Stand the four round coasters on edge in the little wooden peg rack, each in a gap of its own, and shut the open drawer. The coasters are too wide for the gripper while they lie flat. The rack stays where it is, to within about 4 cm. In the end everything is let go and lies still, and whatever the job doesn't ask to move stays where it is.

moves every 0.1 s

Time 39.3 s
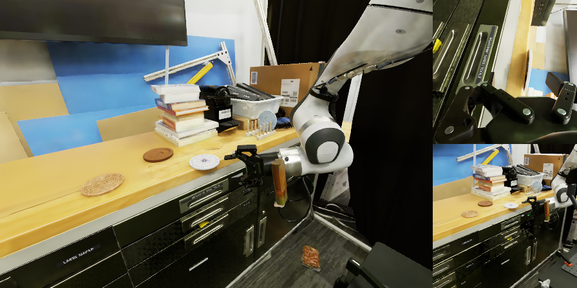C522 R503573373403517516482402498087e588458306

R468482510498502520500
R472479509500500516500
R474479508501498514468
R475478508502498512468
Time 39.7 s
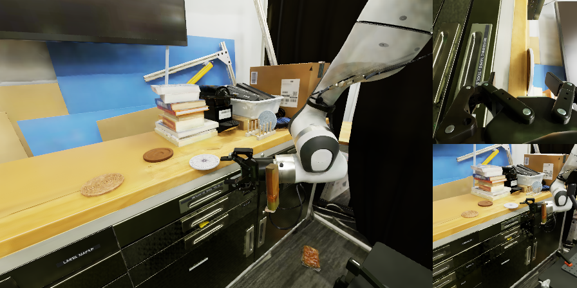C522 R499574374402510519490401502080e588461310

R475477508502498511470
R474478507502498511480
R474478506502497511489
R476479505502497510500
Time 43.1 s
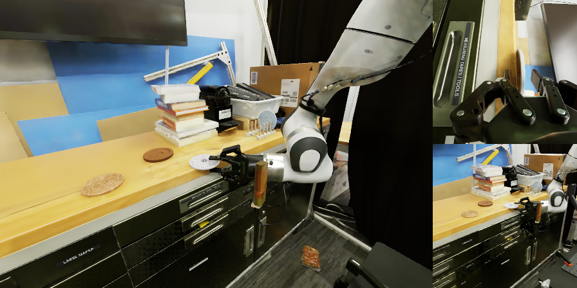C522 R492569376402500517500400500038e587464314

R501499499500500500460
R501499499500500500467
R501499499500500500476
R501499499500500500485
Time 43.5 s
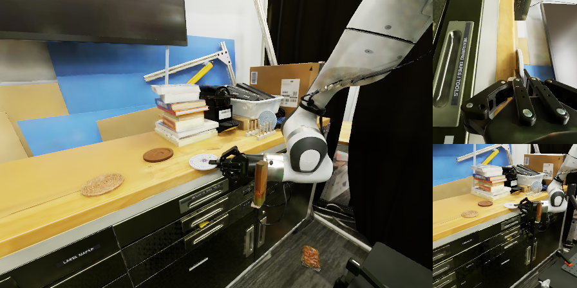C522 R492569376402500517500400500009e587464314

R501500499499500500491
R501500499500500500491
R501500499500500500491
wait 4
R500485502501495495491
R499471505503491491491
R498460512505487485491
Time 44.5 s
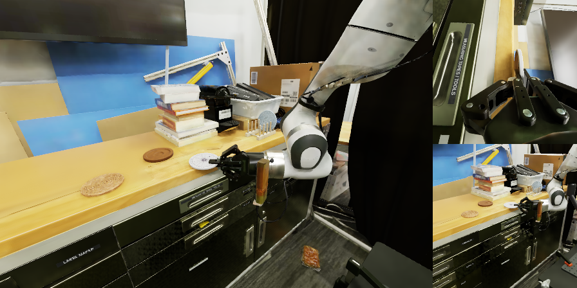C522 R492567376401502511498400497009e587463312

R498453519506485480491
R499451525508484478491
R500452529509484477491
R502456534509485477491
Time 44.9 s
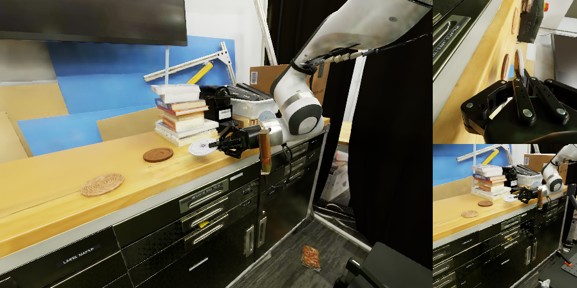C522 R493554382402521493480403485009e587458305

R505460538509486478491
R510463543510487478491
R513464547511488478491
R516467546511490480491
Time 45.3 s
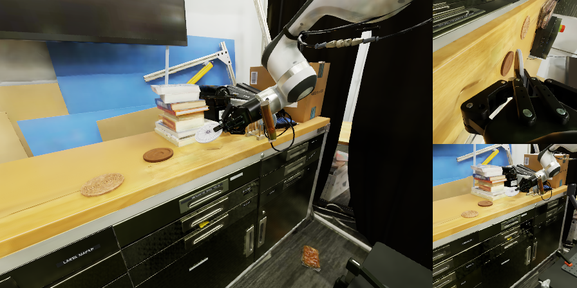C522 R498544392412544482463413468009e587457304

R516469544510492482491
R514474539508493486491
R516477538507494487491
R519478538507494487491
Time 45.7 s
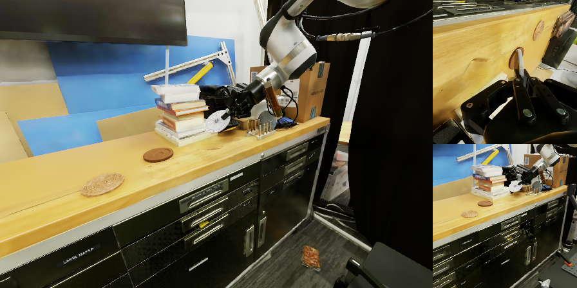C522 R506537402422560481453424455009e587458305

R521478539507494486491
R512481530505497490491
R513481529505498490491
R516483529506498489491
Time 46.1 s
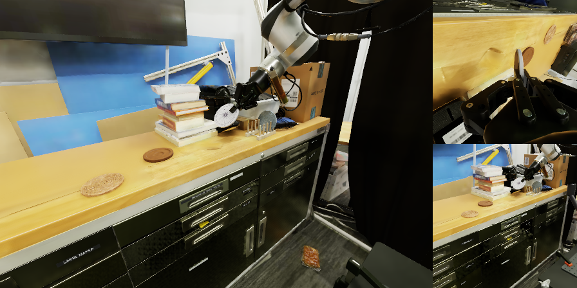C522 R514533411431570481447433447009e588460309

R522481532507498487491
R515482528506499490491
R517482529506500490491
R520483529506500488491
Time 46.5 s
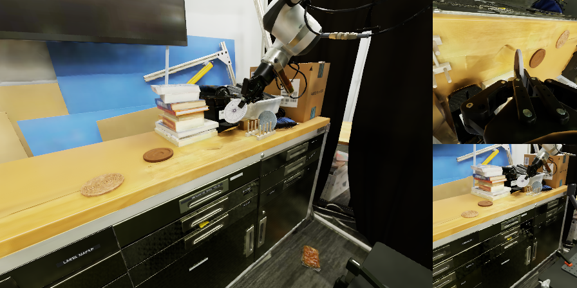C522 R523530418440578485442444441009e588461311

R525483532507500486491
R517484527506500489491
R518484528507501489491
R520486528508502488491
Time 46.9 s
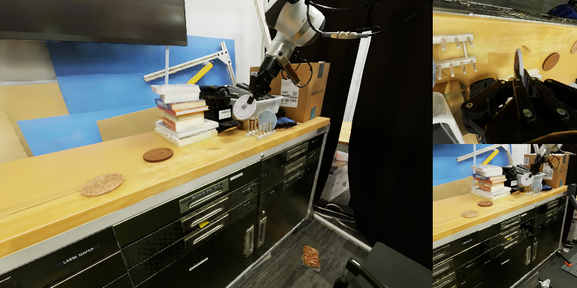C522 R533528425450586490437456436009e588463313

R522487528508502487491
R525487530508503485491
R527488531509503483491
R520489527508503486491
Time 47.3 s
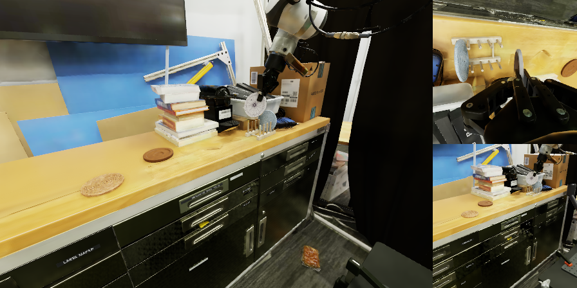C522 R545527432465593497431472434009e588464315

R519491527508504485491
R519493527508505484491
R514493525508505486491
R508497524506504491491
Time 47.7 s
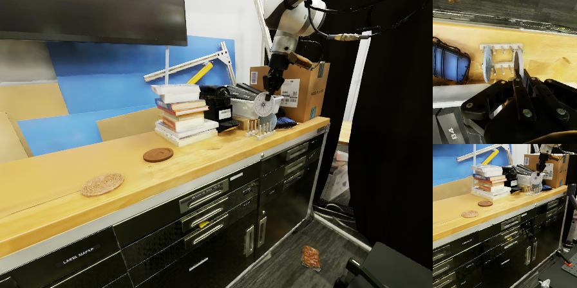C522 R554528437479598502426486434009e587466316

R504499523506503496491
R503501523505503498491
R502501522505502499491
R499499520505502499491
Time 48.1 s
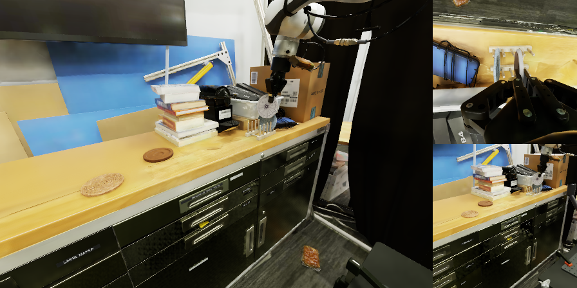C522 R558531440482598503425488435009e587467318

R495498518505501500491
R492498515505501500491
R491499513505500500491
R491500512505500500491
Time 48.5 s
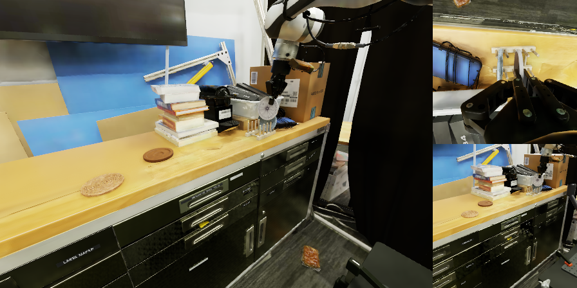C522 R559533441483598503424488436009e587469320

R491500511505500500491
R491498511505500500491
R491496510505500500491
R491494509505500500491
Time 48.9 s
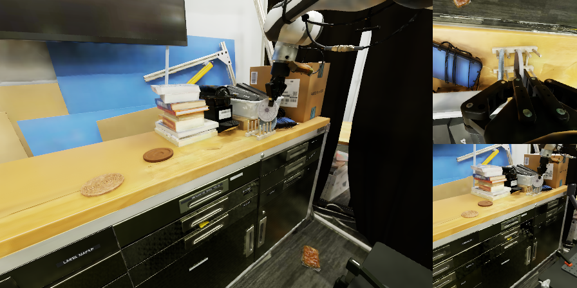C522 R559535442483598503424488436009e587469320

R490492509506500500491
R490492509506500500491
R491492508505500500491
R491492507505500500491
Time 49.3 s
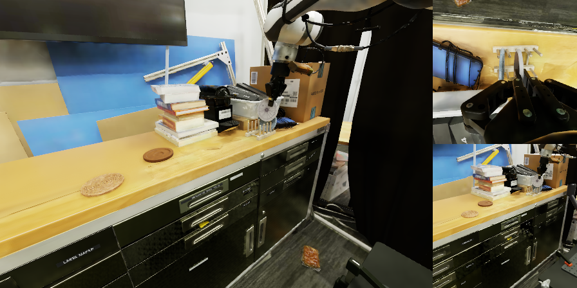C522 R559535442483598503424489436009e587469320

R491493507505500500491
R490493507505500500491
R491493507505500500491
R491493506505500500491
R490493506505500500491
R490493506505500500491
R491493506505500500491
R491493506505500500491
R490493506505500500491
R490494507505500500491
R490495507505500500491
R490495507504500500491
R490495507504500500491
R490494507505500500491
R490494507505500500491
R490493507505500500491
R490493507505500500491
R490493507505500500491
R490493507505500500491
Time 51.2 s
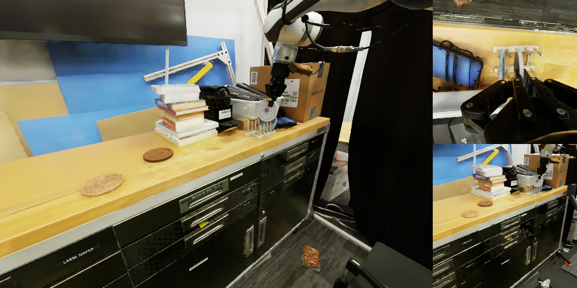C522 R559535443483598504424489436009e587470321

R490493507505500500491
R491494504504500500491
R494496501
R498497499
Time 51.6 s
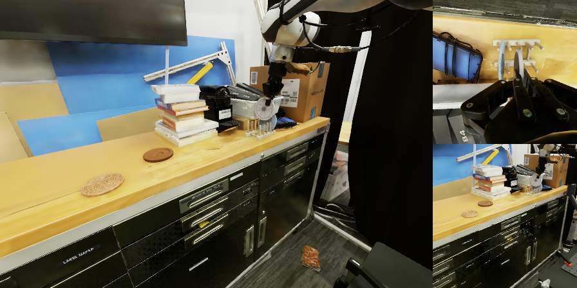C522 R556534445482598507425491435009e586469321

R501497498
R502497497
R501497497
R500497497
R500497497
R500497497
R500497497
R500497497
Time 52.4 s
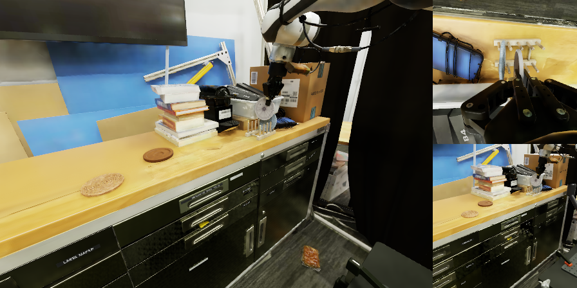C522 R557534445483598508424492435009e586469320

R500497497
R500498497
R499499497
R499499498
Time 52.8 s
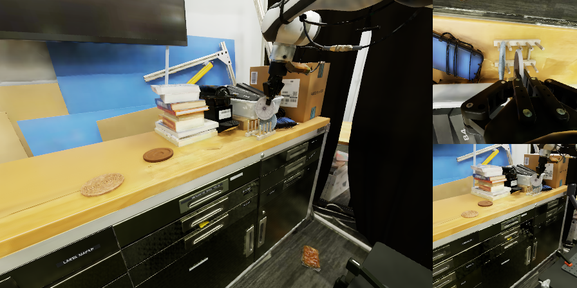C522 R557534445483598508424492435009e586469320

R499500498
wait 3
R499499499
R499498499
hold
hold
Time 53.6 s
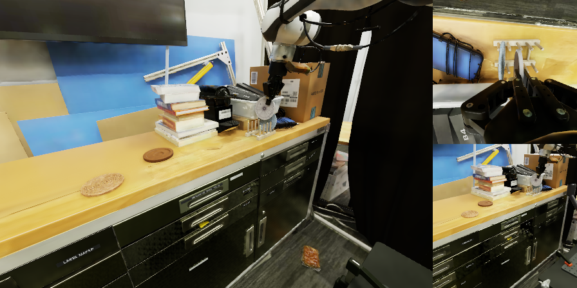C522 R557533444483598508424492435009e586469320

hold
R499504499
R499508499
R499511499
R498512499
R498515499
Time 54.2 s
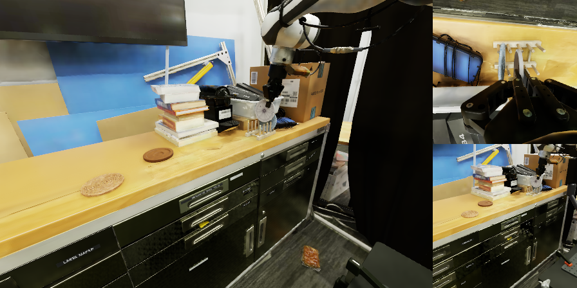C522 R557537444483598508424492435009e586469320

R498518499
R498520498
R497521498
R497521498
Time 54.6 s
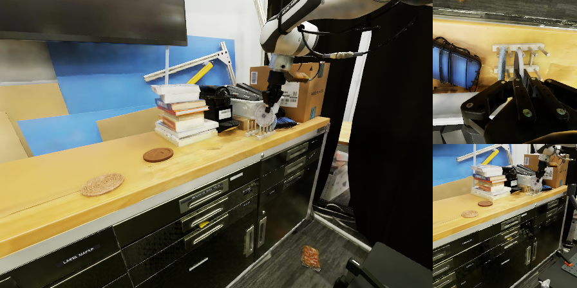C522 R556543444483598508424492436009e585469319

R497521498
R497517499
R497513499
R497507500500499501514
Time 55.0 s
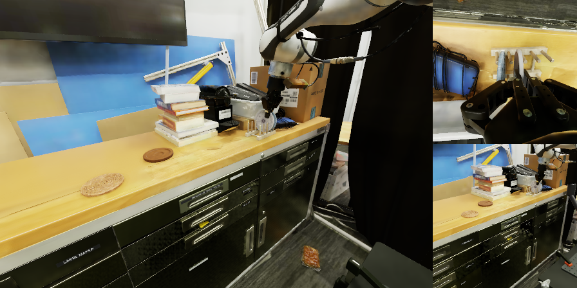C522 R556548443484598507424492436009e585469319

R498503501500499501508
R498501502500499501508
R498500502
R501485498
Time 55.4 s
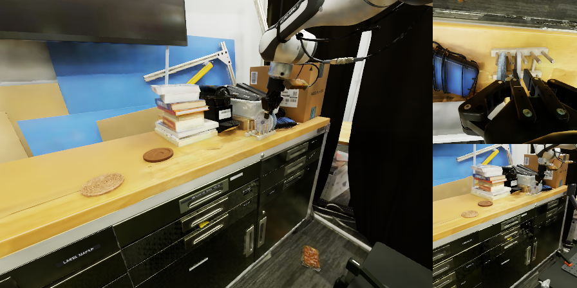C522 R556548443484598508424492436016e585468319

R505470495
R504460491
R502455487
R486468484499499502540
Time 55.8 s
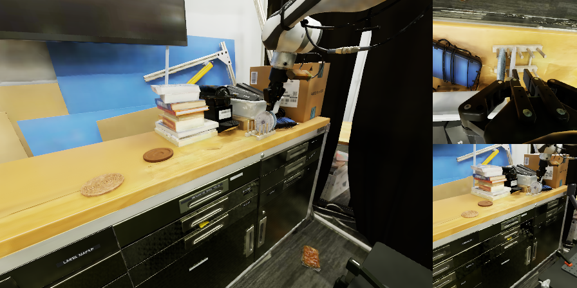C522 R557538442483598510424494436018e586465316

R470483484499500502540
R461497484498500502540
R453506482498501501532
R451509484499501501523
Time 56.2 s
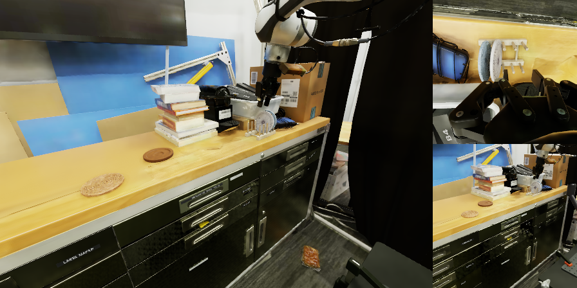C522 R547534437482598510424493435050e584463312

R452509485501502501514
R465507489501502501505
R467507488
R467507487502502500500
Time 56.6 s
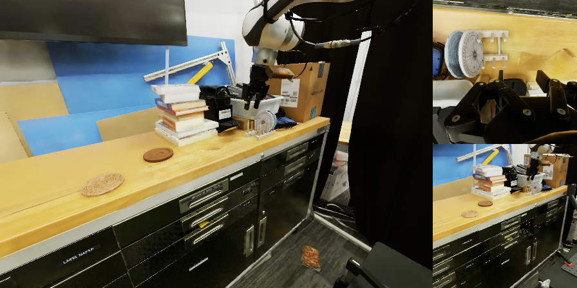C522 R534537433481597511424492436060e580462311

R462508485
R468507487
R467507484502501499500
R466508484
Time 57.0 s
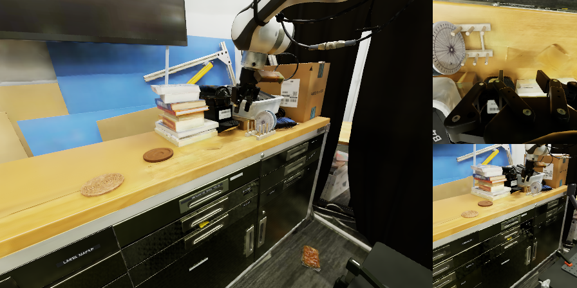C522 R523539429480597513423493436060e578461308

R463509481502502499500
R470507485
R469508483
R468508482502502500500
